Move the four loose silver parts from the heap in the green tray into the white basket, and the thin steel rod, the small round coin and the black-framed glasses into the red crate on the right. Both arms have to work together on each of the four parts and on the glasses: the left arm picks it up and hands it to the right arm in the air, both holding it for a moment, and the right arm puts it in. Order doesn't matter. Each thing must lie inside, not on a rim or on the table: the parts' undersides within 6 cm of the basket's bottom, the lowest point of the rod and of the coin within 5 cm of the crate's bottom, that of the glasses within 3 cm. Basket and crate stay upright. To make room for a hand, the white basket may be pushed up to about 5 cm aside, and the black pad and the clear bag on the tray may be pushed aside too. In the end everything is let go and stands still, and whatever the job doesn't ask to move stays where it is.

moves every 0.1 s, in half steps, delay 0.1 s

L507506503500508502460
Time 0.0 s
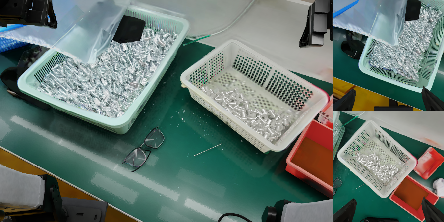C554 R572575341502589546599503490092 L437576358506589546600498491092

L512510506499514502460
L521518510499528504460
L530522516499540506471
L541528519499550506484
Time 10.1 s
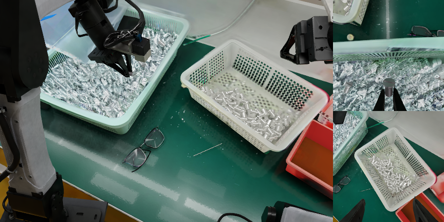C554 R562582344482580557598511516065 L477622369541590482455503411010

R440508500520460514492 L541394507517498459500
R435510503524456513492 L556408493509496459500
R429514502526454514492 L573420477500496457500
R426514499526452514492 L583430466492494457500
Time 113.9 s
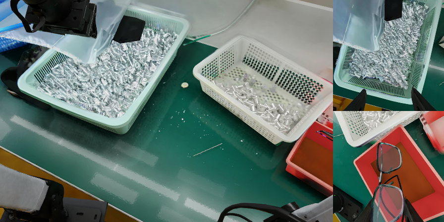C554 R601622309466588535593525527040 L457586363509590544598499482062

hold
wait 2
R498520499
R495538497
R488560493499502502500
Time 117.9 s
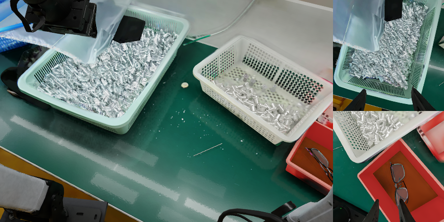C554 R596619317474589536596522515026 L457586363509589544598499482062

R457482563492546500500
R461484552492544500500
R455486545489548498500
R449488545489552496500
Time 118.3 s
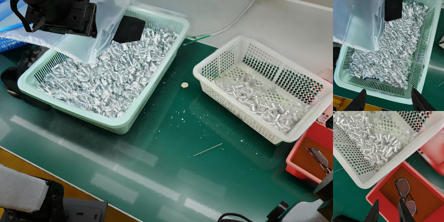C554 R589617328482591538598520499026 L457586363509589544598499482062

R457488535489544496500
R457488526489550496500
R451490528488552494500
R456488523492546494500
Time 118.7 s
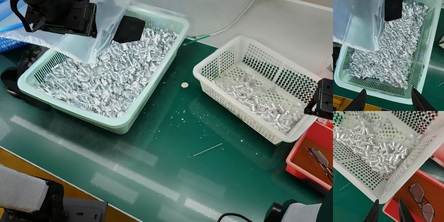C554 R580617336489593535596519481026 L457586363509589544598499482062

R454488515494548493500
R447490512494552491500
R449488512494546491500
R450490507496550491500
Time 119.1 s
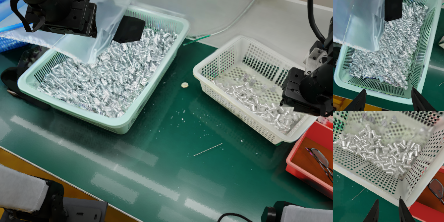C554 R568617339495595531592516464026 L457586363509589544598499482062

R448490506495554489500
R454488505496548491500
R453490503498550490500
R448484504500552490500
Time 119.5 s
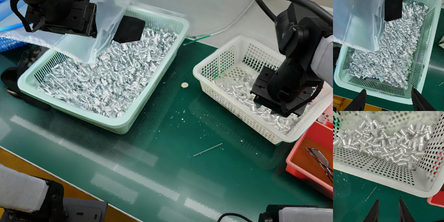C554 R556619338503597523584511446026 L457586363509589544598499482062

R454482507502546491500
R455484502504548493500
R448488496504550493500
R452488497504542493500
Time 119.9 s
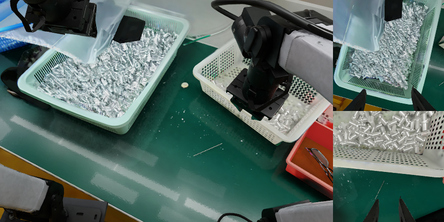C554 R546620336509598516572504431026 L457586363509589544598499482062

R447490494505546495500
R442492489505546495500
R445490492507542496500
R454504494507540496500
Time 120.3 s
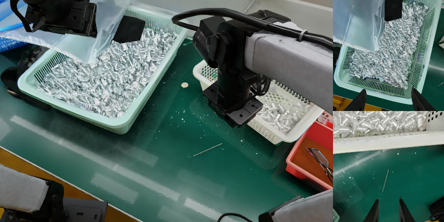C554 R535623332513599509559500419026 L457586363509589544598499482062

R458516497507536496500
R469538499507526496500
R480552503507520496500
R497540497505512495500
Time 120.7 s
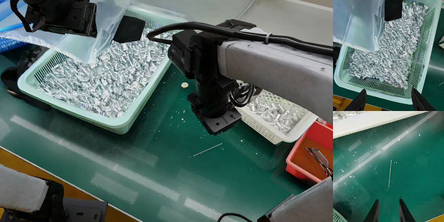C554 R528628330514599508545500411026 L457586363509589544598499482062

R503538497503506493500
R502534501505502495500
R502538501503498493500
R504532499503498493500
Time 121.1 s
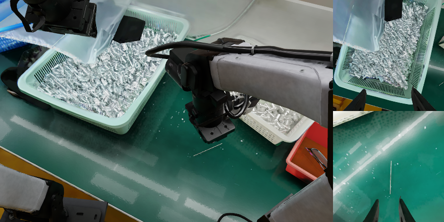C554 R527636330514599507541501409026 L457586363509589544598499482062

R504520501503498493500
R504514501503498493500
R503514503505496495500
R502514501505496495500
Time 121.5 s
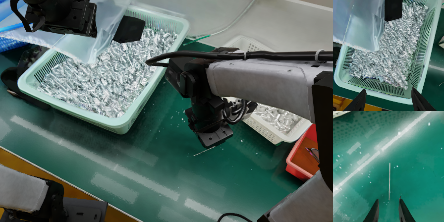C554 R527640329515599506540500409026 L457586363509589544598499482062

R504514501503496493500
R502514501503496493500
R503514503503496495500
R503508503505496495500
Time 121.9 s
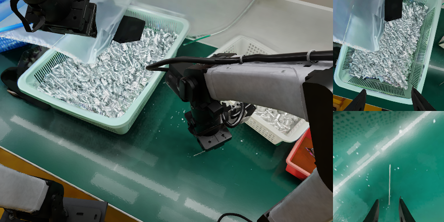C554 R527643329515599506541500409026 L457586363509589544598499482062

R502502501505496495500
R503498503503496495500
R503496503503496495500
R503496503503496495500
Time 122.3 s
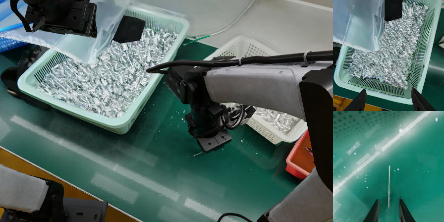C554 R528644329515599507541500409026 L457586363509589544598499482062

R503496503505496495500
R503496503503498495500
R503496503503498495500
R503496503
R501496504
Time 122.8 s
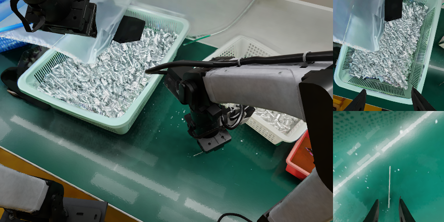C554 R528644329516598508542500409026 L457586363509589544598499482062

R500498502
hold
hold
hold
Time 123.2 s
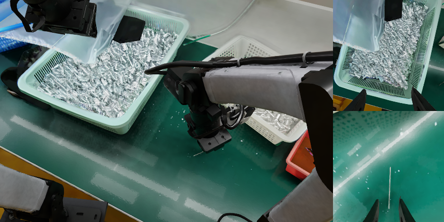C554 R528644330517598508542500409026 L457586363509589544598499482062

R498510499
R497522495
R500526492
R505530486
R506526488
R504526489
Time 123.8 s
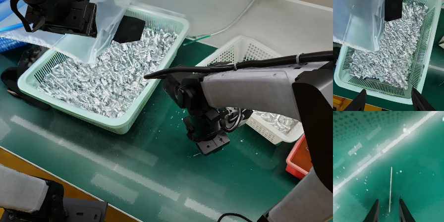C554 R527647329517598509543502410026 L457586363509589544598499482062

R504520491
R504520491
R504522493
R504524493
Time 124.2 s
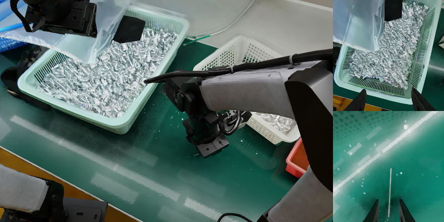C554 R527649329517598510543502410026 L457586363509589544598499482062

R506520490
R506512490
R504510491
R504510493
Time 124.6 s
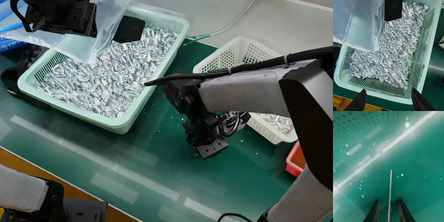C554 R527651329517598509543501410026 L457586363509589544598499482062

R504510491
R506510490
R504510493
R504510491
R504510491
R504510491
R504510491
R504510493
R504510493
R504510491496502499474
R506510490496502499474
